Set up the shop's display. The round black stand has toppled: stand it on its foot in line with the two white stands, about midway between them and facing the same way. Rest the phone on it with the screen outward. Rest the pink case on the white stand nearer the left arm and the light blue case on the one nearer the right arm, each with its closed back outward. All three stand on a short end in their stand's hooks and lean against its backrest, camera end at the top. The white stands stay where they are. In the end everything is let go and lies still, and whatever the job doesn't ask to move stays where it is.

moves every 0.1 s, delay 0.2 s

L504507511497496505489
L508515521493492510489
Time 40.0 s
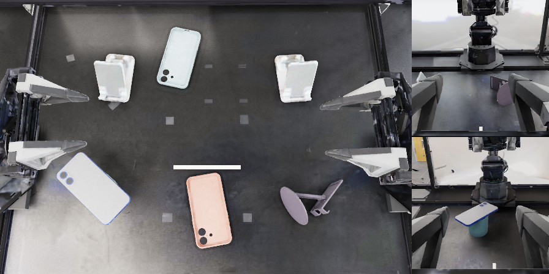C574 R539622286400496499499500600060 L457623292600497501501504400060

L513519531491489513494
L516517534490487513500
L511508523493491508500
L511507523493491508500
L513510528491490510500
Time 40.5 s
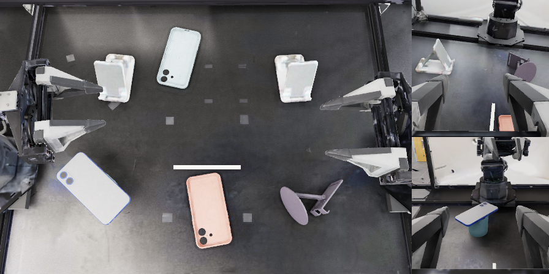C574 R539622286400496499499500600060 L461632302598515513514494401050

L511507524494492508500
L511507525493491508500
L512509528492490509500
L510506523493492507500
L509507525493491508500
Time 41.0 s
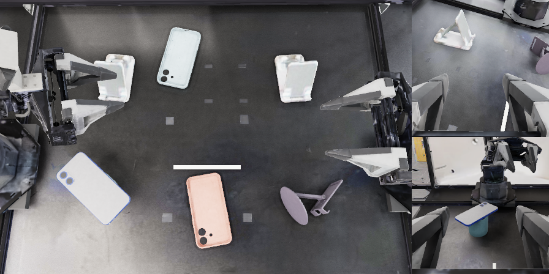C574 R539622286400496499499500600060 L465639312592532522528486405050

L511510529492489510500
L509506525494491507500
L509506526495491507500
L510509529494490509500
L508506525495491507500
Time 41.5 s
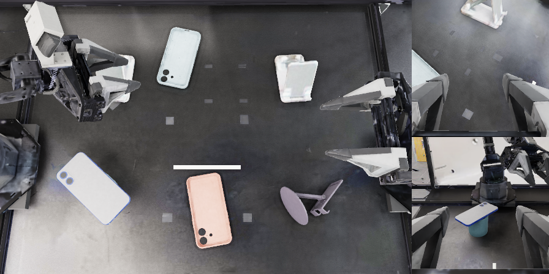C574 R539622286400496499499500600060 L468647322582550529543480412050

L508507526495491507500
L509510529493490509500
L508507524495491507500
L507507526495490507500
L509510529494489509500
